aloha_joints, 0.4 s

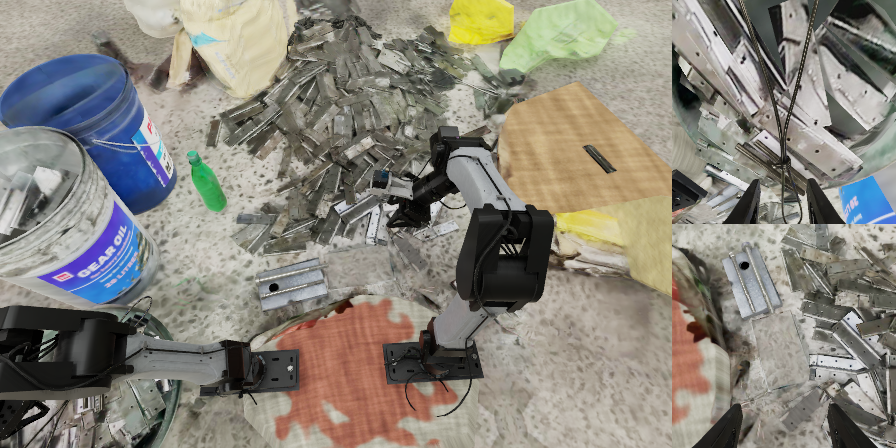R joints -5 95 74 -67 -32 -84, 308 -136 283, 8 53 -84, 98 -17 -1, 62. L joints 99 114 100 -80 2 -51, -52 560 261, 4 -7 -100, 50 86 -4, 36. Camera -119 21 959, 51 -3 -86, -6 -100 0
[1.729, 1.996, 1.745, -1.397, 0.034, -0.890, 0.38, -0.089, 1.654, 1.289, -1.168, -0.567, -1.473, 0.65]

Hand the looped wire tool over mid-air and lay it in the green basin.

[1.717, 1.937, 1.774, -1.422, 0.005, -0.905, 0.38, -0.089, 1.654, 1.289, -1.168, -0.567, -1.473, 0.66]
